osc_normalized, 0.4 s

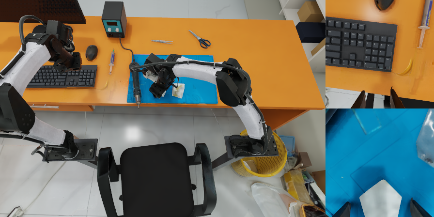R 292 10 16, 13 17 -98, 79 -61 0, 73. L 333 378 152, 33 3 -94, 12 -99 0, 29. Camera -185 15 841, 42 -2 -91, -2 -100 1

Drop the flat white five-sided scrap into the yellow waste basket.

[0.000, -0.001, 0.009, 0.005, 0.002, 0.000, 0.76, 0.000, 0.000, 0.000, 0.000, 0.000, 0.000, 0.34]
